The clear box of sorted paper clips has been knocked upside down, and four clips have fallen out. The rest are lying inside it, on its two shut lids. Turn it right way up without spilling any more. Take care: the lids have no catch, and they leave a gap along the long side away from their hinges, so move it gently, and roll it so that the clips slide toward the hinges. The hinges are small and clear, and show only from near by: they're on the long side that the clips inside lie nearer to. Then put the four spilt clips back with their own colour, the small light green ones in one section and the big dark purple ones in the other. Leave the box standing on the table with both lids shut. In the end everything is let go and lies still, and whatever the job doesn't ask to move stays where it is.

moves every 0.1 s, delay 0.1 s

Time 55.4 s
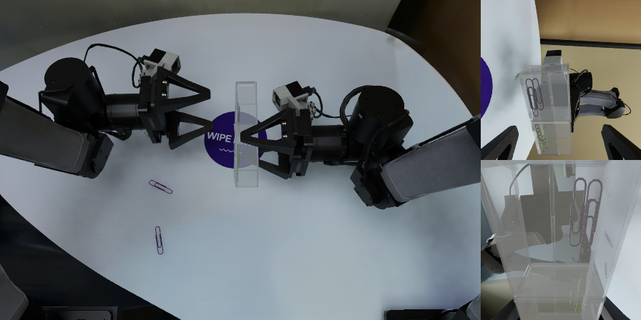C568 R501618304400504499504599490059 L491614318600502504502400505087

R498487508510500504500 L502498495503503499500
R498488507509500504500 L502500496
R498490506507500503500 L501501497
R498494503505500502500 L501502499
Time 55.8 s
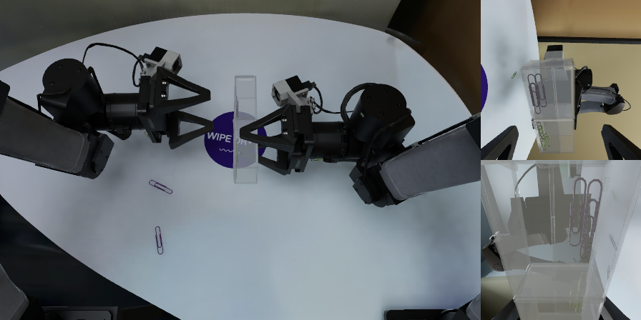C568 R501615305400501499501600496059 L492613317600501502501400502087

R499498502
hold
hold
hold
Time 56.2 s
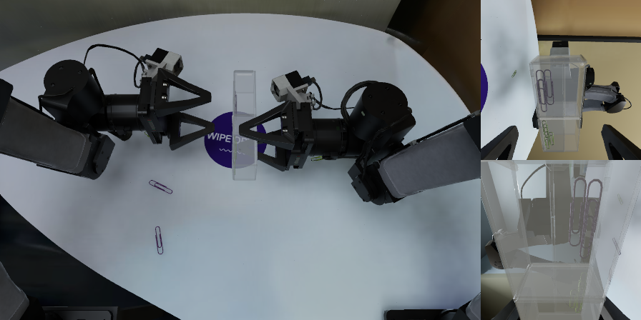C568 R500614305400500499500600498059 L492613317600501501501400502087

hold
hold
L510500501
L519501501
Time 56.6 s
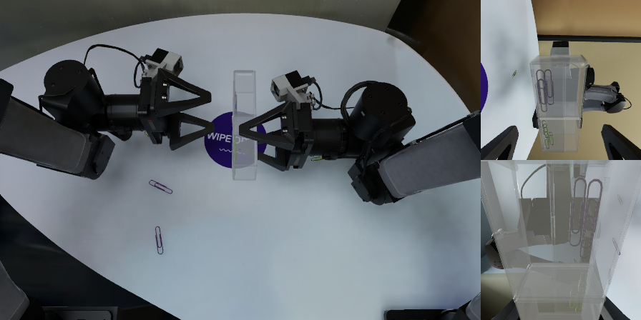C568 R500614305400500499500600499059 L492613316600501501501400503087

L518500502
L518500506
L515500510499496500500
L516501511499495500500
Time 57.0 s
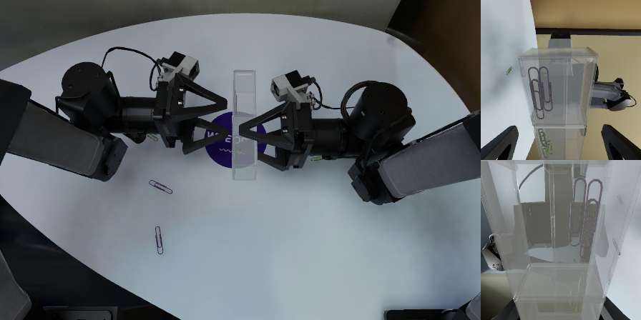C568 R500614306400500499500600499059 L498613314600500497500400501087

L515502509498496501500
L511502509498496501500
L509502510498495501500
L508502510499495501500
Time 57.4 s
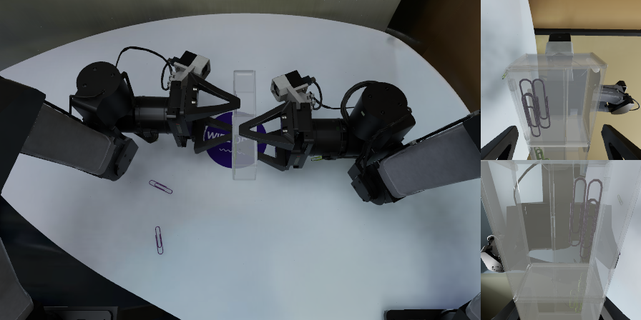C568 R500614306400500499500600499059 L503613315600500497500400502087

L509503509499496501500
L510503509499496501500
L508503509499496501500
L505503509499496501495
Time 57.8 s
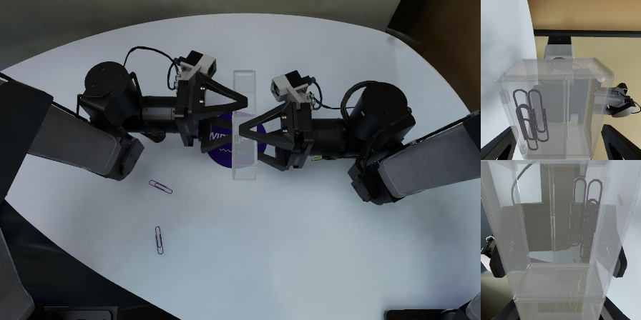C568 R500614306400500499500600499059 L506613315600500498500400502087

L502503509499496501495
L501503509499496501493
L501502508499497501493
L501502508499497501493
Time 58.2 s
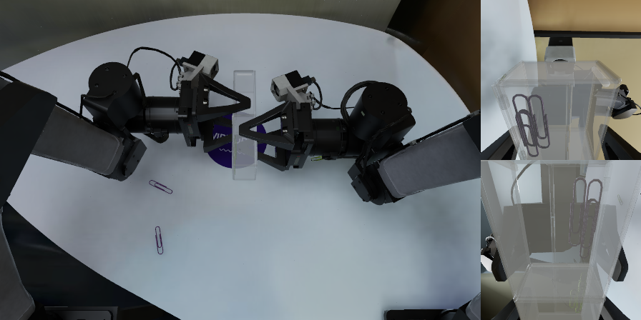C568 R500614306400500499500600499059 L506614315600500499500400502079

L500502506499497501493
L500502504500498501493
L500501502500499500493
L500500501501500500493
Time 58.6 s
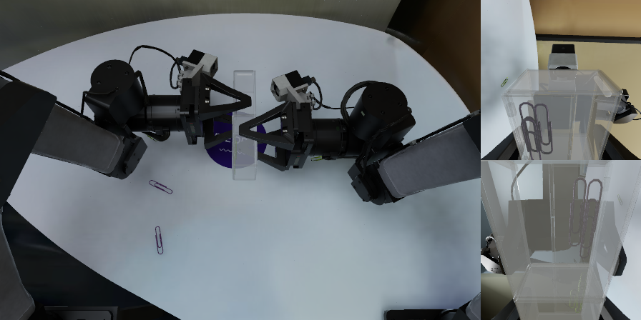C568 R500614306400500499500600499059 L506614317600501501501400504069

L500499500501500500493
L500499500501500500493
L500500500500500500493
L499500499500500500493
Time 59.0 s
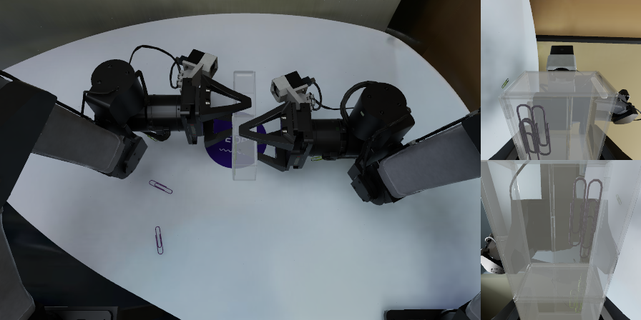C568 R500614306400500499500600498059 L506614317600501501501400503060

L500499499500500500495
L500500499500500500495
L500500499500500500507
L500499499
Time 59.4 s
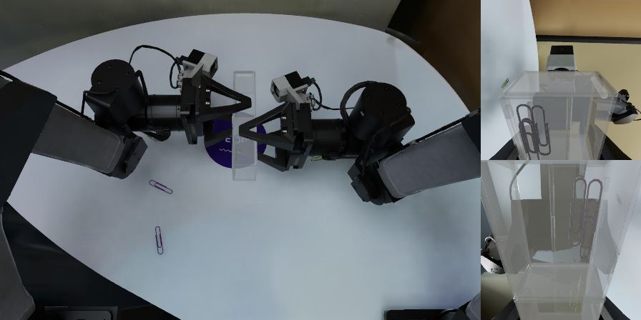C568 R500614306400500499500600498059 L506614317600501501501400503060

L500499500
L500500499
R500499500500500500525
R500499500500500500525 L500500500
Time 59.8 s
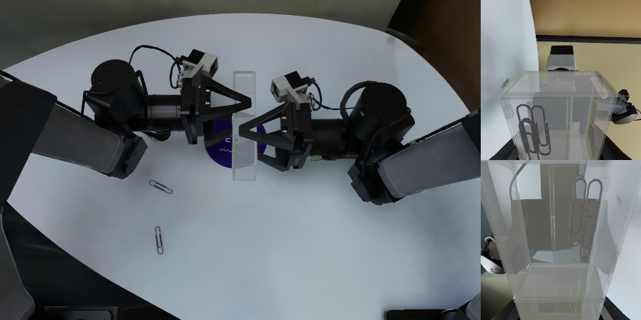C568 R500614306400500499500600498064 L506614317600501501501400503060

R500499500500500500515 L500499499
L500499499
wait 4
R511499500
R522499500
R536499499 L498500496500499504500
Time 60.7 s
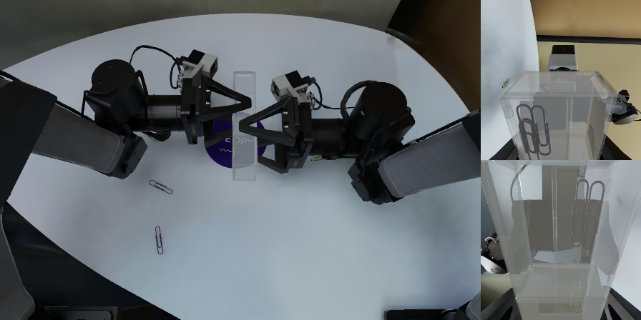C568 R502614307400500500500600498083 L506615317600501501501400503060

R545499495 L496501492500499508500
R535498490501497500500 L496499492500499508500
R527496488503496493495 L495497489502498513500
R522497487503496486495 L493503485501496518500
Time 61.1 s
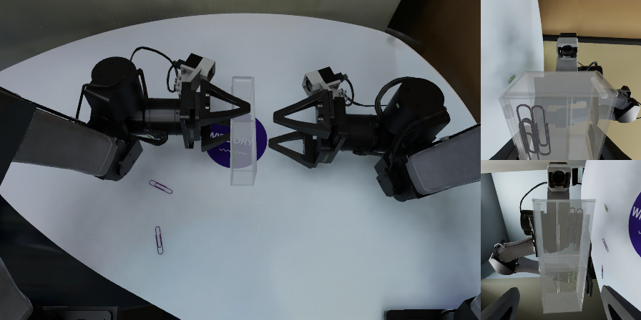C568 R514614309400501504501600498082 L505615315600509503509400503060

R525499487502497480492 L491509479499495524500
R528508490500499476492 L489514478497495527500
R529520490495501471492 L488521478495494529500
R532522488494502468492 L487525478493494530500
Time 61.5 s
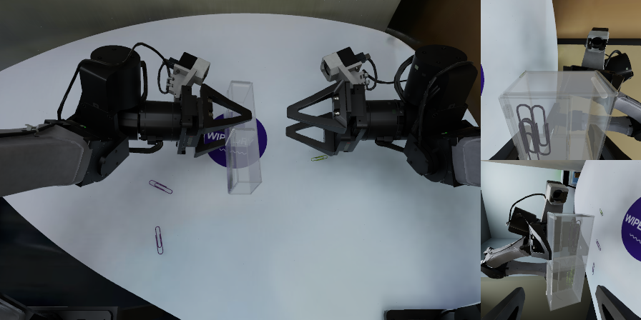C568 R519610310401516505516598507070 L504615309595531509530405503060

R533519487496503466492 L487523480493494530500
R534516487497503465492 L487518484495494529500
R532518485496502466492 L488512487496494528500
R529521485495502468492 L488510489497494528500
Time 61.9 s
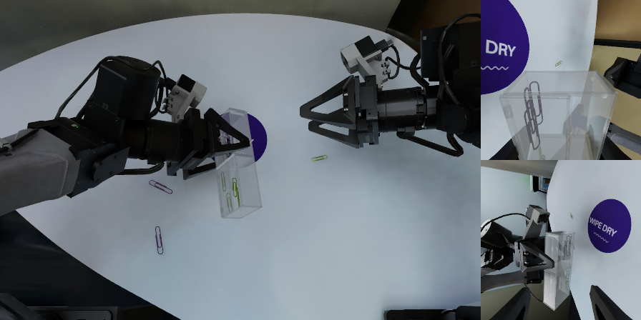C568 R527611312411544511545589509058 L501623303581558511557418511060

R527521487495503469492 L488510490496494527500
R525516490497503470492 L487510490496493527500
R523511493499503471492 L487510491495492527500
R521509494500503471492 L487510492494492527500
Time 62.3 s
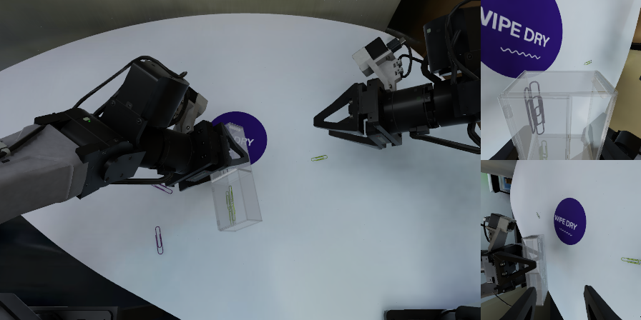C568 R533615311425565513566575506048 L500628299564576511574435515060

R520510494500503471492 L488512494493491527500
R520511495500504471494 L487518495491490527500
R519511496501504471500 L486525493489489529500
R519510498501505471500 L484525492489488529500
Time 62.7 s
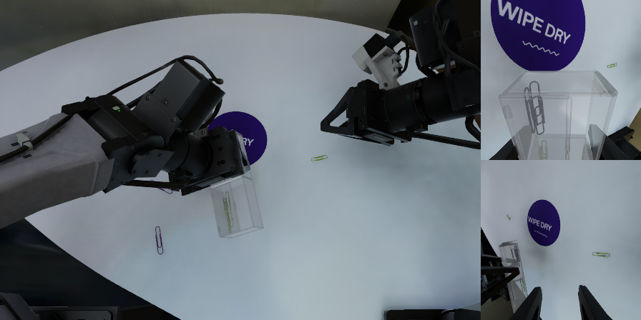C568 R537618311448584517585552507038 L499632297540591510589458519060

R519511498501506471500 L485523493489488529500
R519512499501508471500 L485522494490488529500
R518516498500509470500 L485521495490488527500
R518518499499509471500 L484520494490489526500
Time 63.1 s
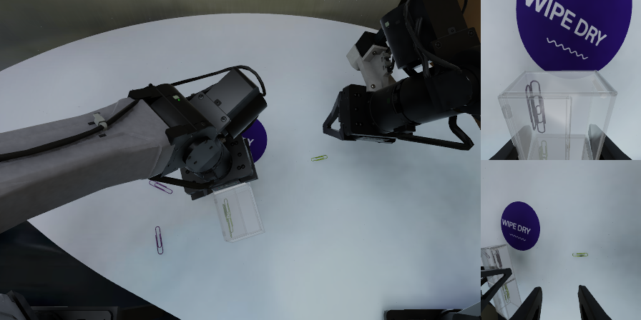C568 R539619312467592523595531509038 L499639297519598506594480526060

R517517499498509477500 L483513493492490520500
R517515498498509480500 L484510494494492514500
R516512497498508483500 L485508493495493509500
R512510497498507485500 L488508494496494507500
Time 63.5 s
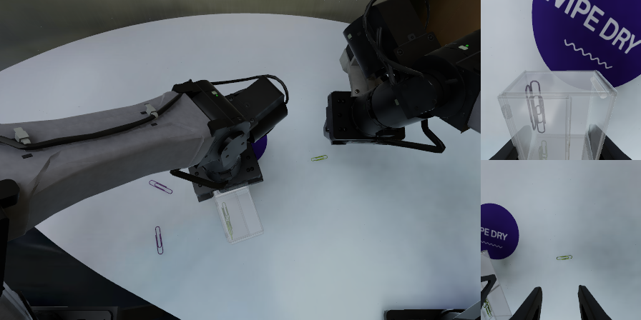C568 R541622313487596526599512506038 L497643297505600503595494531060

R511509496498506489500 L489511495496495507500
R511508496497505492500 L490513495496495506500
R510507496497505494500 L490514495496496506500
R509507495496504494500 L491513495496496505500
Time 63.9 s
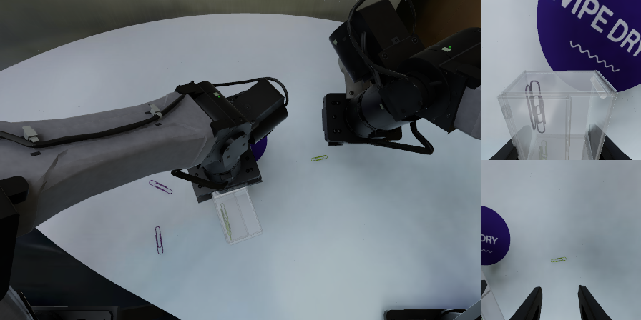C568 R541623313494596528600505504038 L497645296503600502595496532060

R508507495496504495500 L491511495497496505500
R506506495496503496500 L492510495497496504500
R504504496498502497500 L492509495497496504500
R502501498 L492509496497496504500
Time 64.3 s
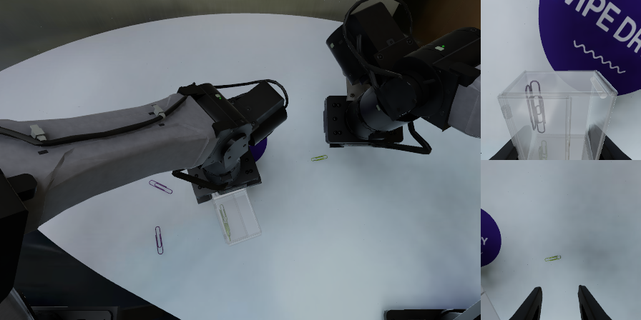C568 R543625312499597525600501501038 L496646296502600501595497532060

L493508496497496504500
L493508496497496504500
L493507496498496504500
L494505497498497503500
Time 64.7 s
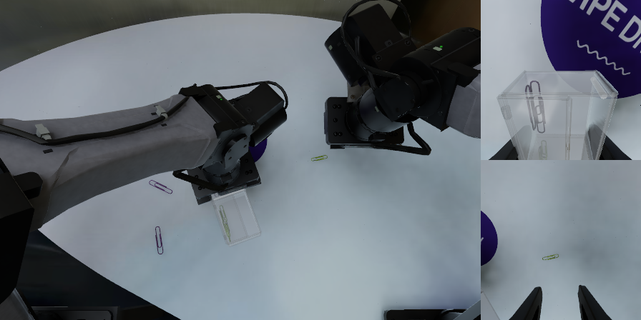C568 R544625312500597525600500500038 L496646296502600501594498533060

L494505497498497503500
L494505496498498503500
L494504497498499503500
L495504497498500502500
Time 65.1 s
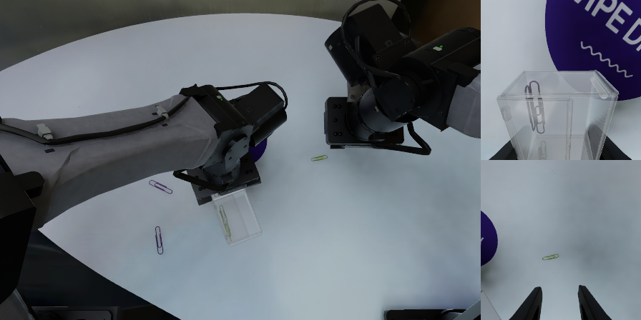C568 R544625312500597525600500500038 L496647296501600501593499536060

L495503497
L495503496
L496503496
L496503496
L496503496
L496503496
L496503496
L496503496
L496503496
L496503496
L496501496498501502533
L496500497499501502533
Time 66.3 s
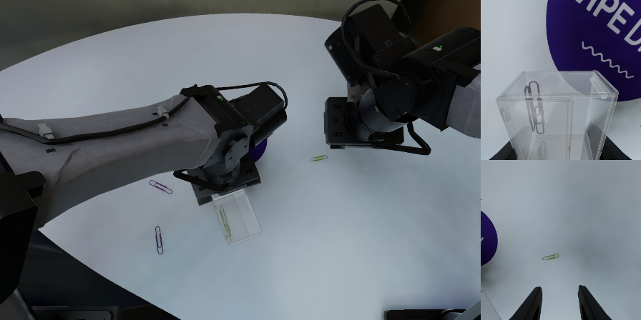C568 R544625312500597525600500500038 L495648295500600500593500536074

L498496499500501501518
L504495502
L504491502
L504487502
L504475502
L504463502
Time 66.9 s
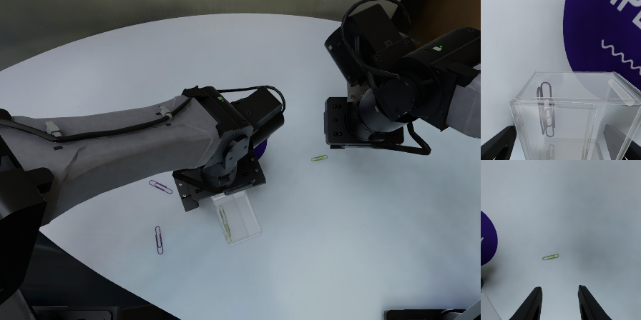C568 R544625312500597525600500500038 L493648295497600498593504536091

L505444503502501497500
L510427507504501495500
L507430508505494494500
L501438506506488493500
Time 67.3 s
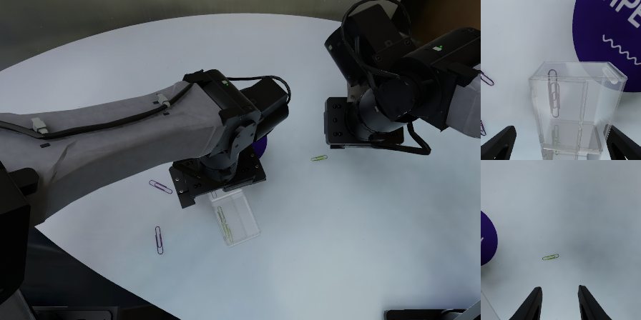C568 R544625312500597525600500500038 L493638295493600495593508537091

L485453504505480494500
L475462506505476494500
L465471510506474494500
L460478509506474494500
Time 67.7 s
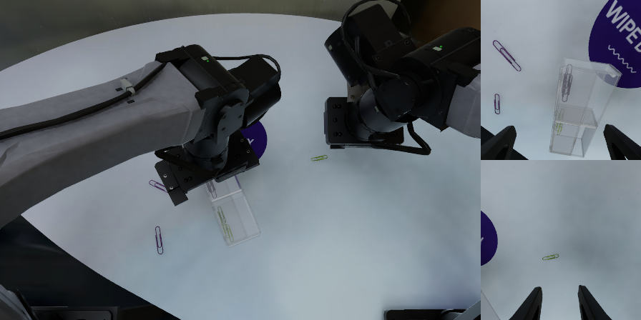C568 R544625312500597525600500500038 L485632295493600494583509555091

L472481508507480494500
L476485511508481493495
L479488515510482492495
L480490517511482492494
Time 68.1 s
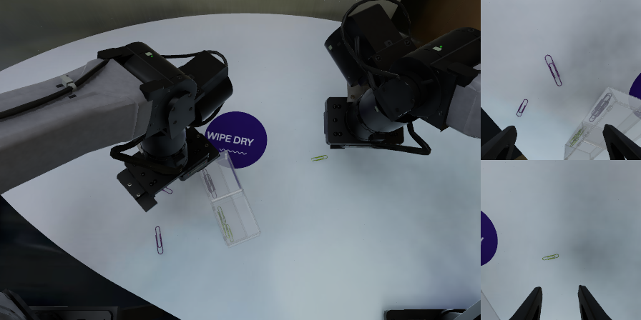C568 R544625312500597525600500500038 L471634293491599489569514571087

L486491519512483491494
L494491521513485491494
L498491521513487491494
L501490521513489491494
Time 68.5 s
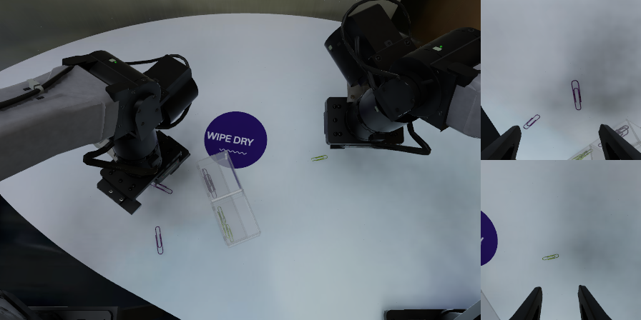C568 R544625312500597525600500500038 L464637293491599488558515580080

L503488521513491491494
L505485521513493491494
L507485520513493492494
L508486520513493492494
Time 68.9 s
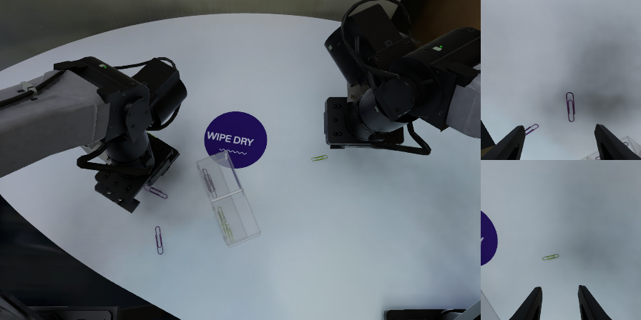C568 R544625312500597525600500500038 L461640293492599488550514585071

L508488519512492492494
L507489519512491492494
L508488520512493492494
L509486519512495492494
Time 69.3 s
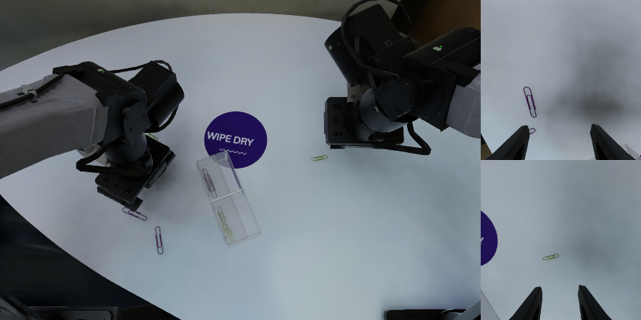C568 R544625312500597525600500500038 L460642293492599489544514589062

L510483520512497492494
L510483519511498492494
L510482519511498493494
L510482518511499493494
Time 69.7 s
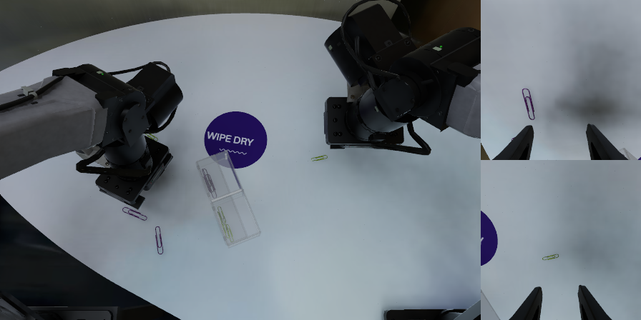C568 R544625312500597525600500500038 L460642294493599490543512589055

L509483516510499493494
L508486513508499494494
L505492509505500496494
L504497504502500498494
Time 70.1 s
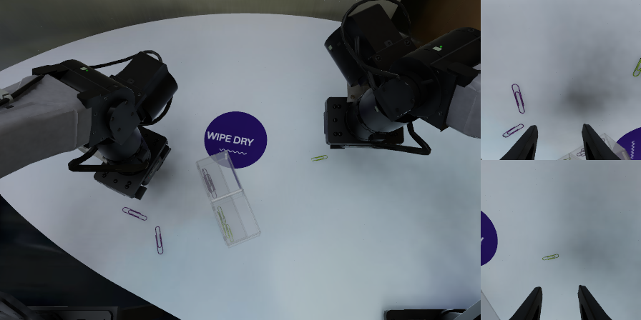C568 R544625312500597525600500500038 L462638298498600498542502591045

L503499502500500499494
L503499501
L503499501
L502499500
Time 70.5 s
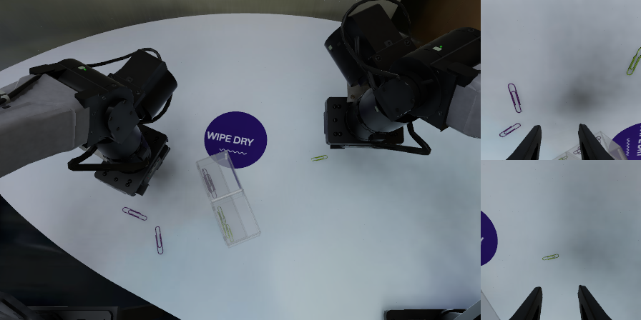C568 R544625312500597525600500500038 L462638298499600499542501591040

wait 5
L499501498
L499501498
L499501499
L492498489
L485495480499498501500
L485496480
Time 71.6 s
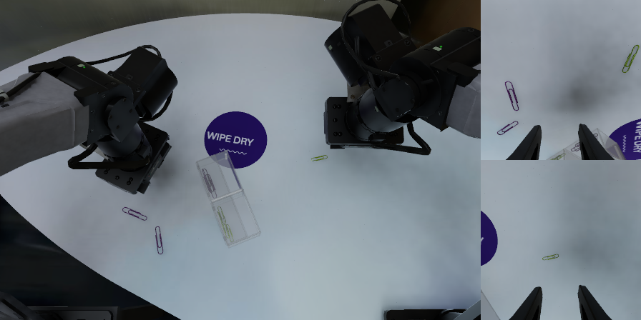C568 R544625312500597525600500500038 L462637298500600500542500591040

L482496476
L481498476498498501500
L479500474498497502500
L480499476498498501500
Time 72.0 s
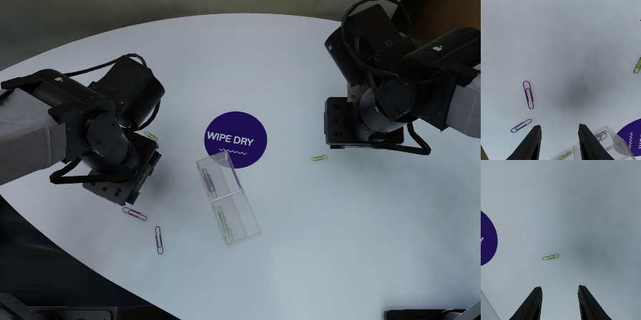C568 R544625312500597525600500500038 L459635293501600501540499592040

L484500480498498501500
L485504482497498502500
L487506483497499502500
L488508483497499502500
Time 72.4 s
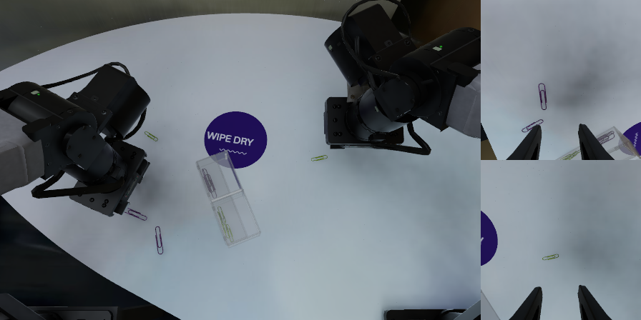C568 R544625312500597525600500500038 L456635290501600501539499592040

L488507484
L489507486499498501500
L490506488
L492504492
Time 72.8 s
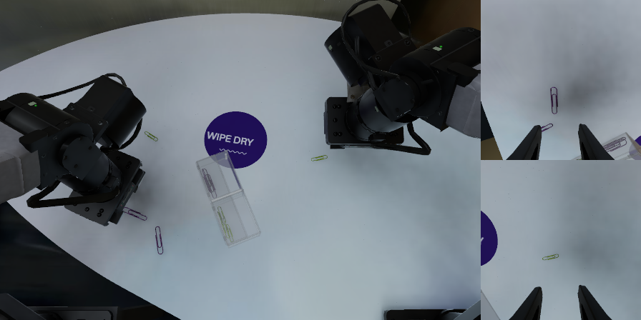C568 R544625312500597525600500500038 L454636287500600499538501592040

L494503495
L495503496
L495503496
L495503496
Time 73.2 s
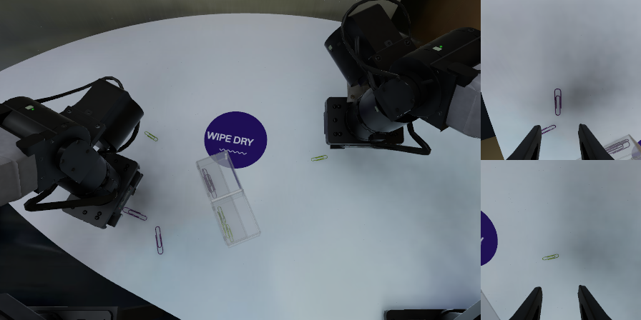C568 R544625312500597525600500500038 L453637286499600499538502593040

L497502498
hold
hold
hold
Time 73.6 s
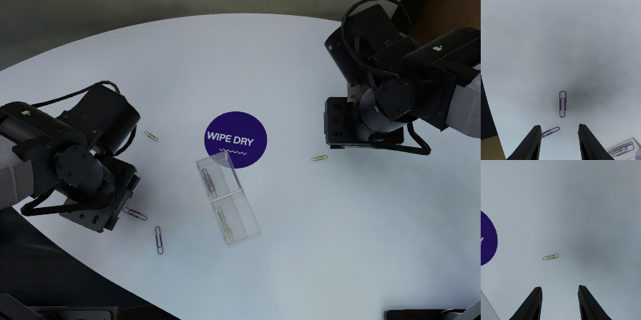C568 R544625312500597525600500500038 L452637285499600498537502593040

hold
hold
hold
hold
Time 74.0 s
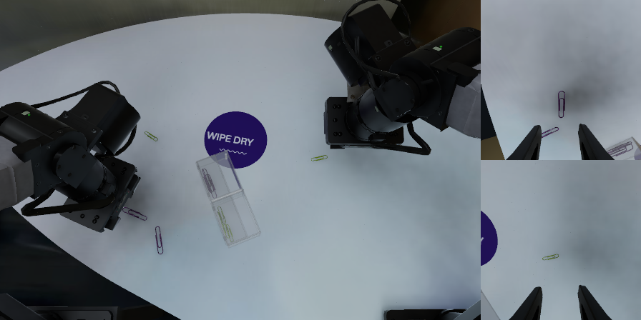C568 R544625312500597525600500500038 L453637285500600499537501593040

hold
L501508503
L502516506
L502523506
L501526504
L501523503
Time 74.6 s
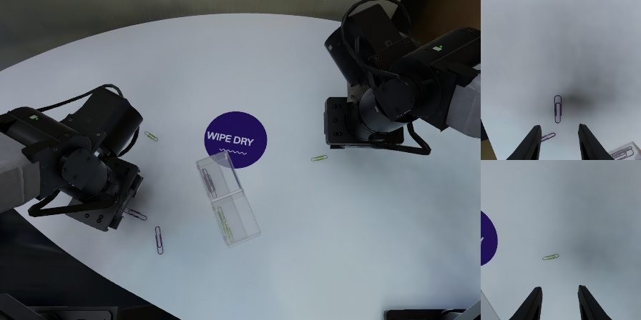C568 R544625312500597525600500500038 L453642286500600500537500593040

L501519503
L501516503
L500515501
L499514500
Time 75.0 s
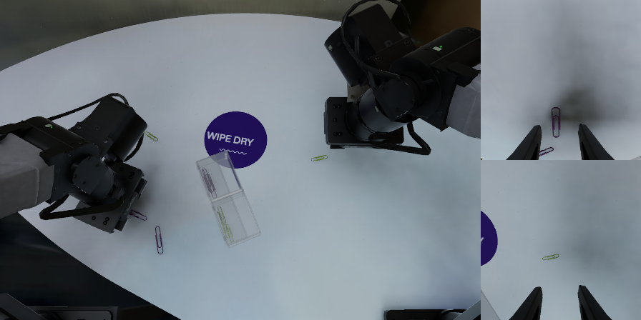C568 R544625312500597525600500500038 L453646286500600500537499593040

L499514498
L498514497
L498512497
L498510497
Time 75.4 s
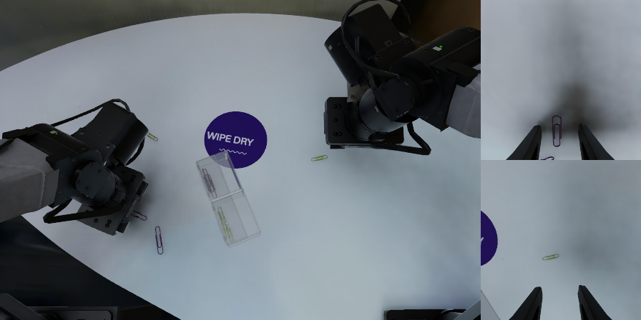C568 R544625312500597525600500500038 L453649286501600501537499593040

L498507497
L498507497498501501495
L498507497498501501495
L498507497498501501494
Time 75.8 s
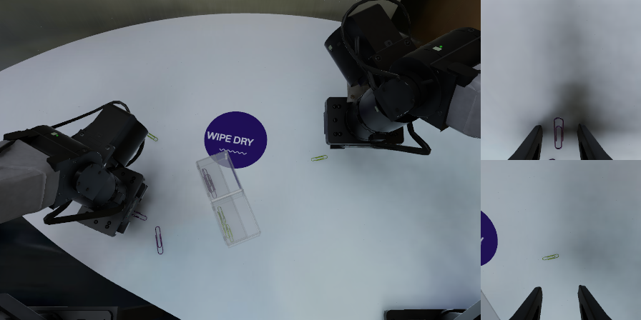C568 R544625312500597525600500500038 L453649286501600501537499593037

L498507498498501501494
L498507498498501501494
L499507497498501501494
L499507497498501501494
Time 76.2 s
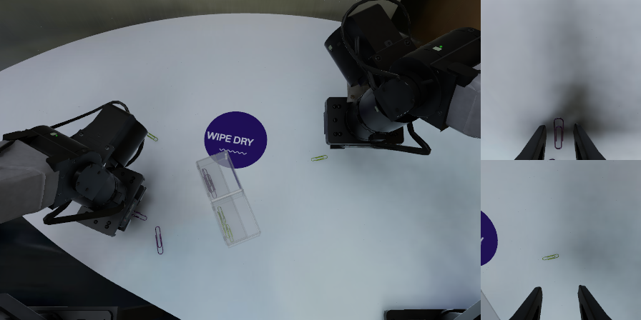C568 R544625312500597525600500500038 L453649286501600501537499593028

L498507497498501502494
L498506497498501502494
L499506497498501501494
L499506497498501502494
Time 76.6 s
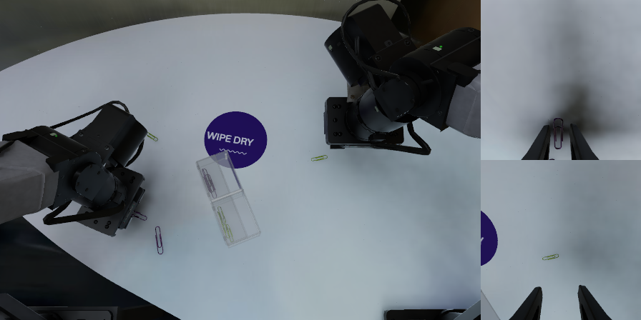C568 R544625312500597525600500500038 L453649286501600501537499593021

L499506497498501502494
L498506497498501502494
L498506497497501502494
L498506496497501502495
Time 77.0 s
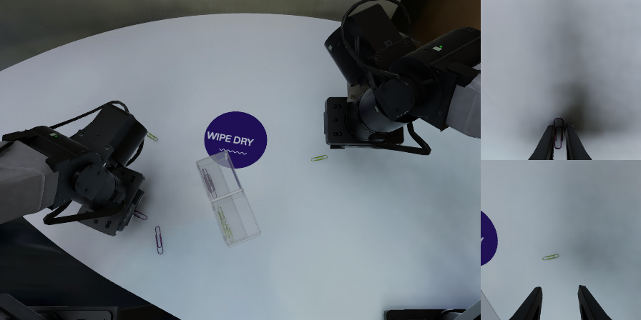C568 R544625312500597525600500500038 L453649286501600502537498593012

L498506496497501502495
L497506495497501502495
L497506495497501502495
L497506495497501502495
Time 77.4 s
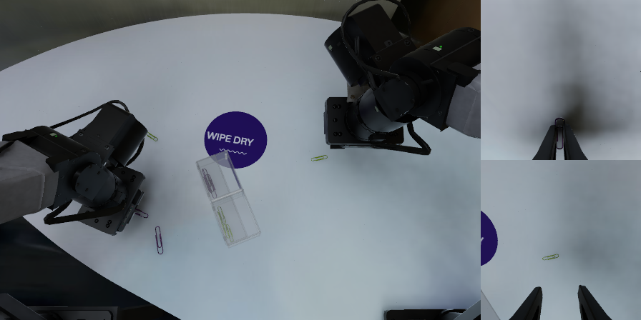C568 R544625312500597525600500500038 L453649286501600502537498593009

L497506495496501502507
L497506495497501502500
L498506495497501502500
L498506495497501502500
L497506495497500502500
L497506495497500502500
L497506495497501502500
L498506495497501502500
L498506495497501502500
L497506495497501502500
L497506495497501502500
L498506495497501502500
L497506495497501502500
L497493495497501502500
L497481495497501502500
L500469496503505505500
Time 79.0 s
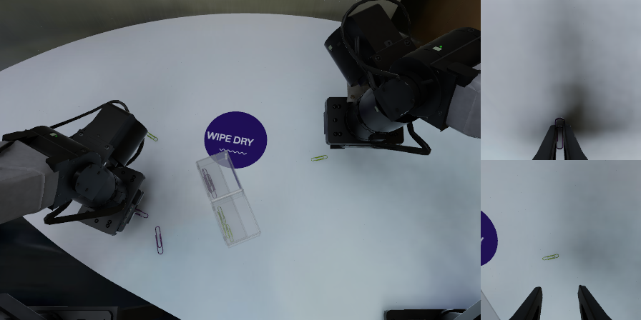C568 R544625312500597525600500500038 L453649286501600501537499593009

L503457500510510507500
L512450506517514509500
L517450509519515510500
L521456512519514513500
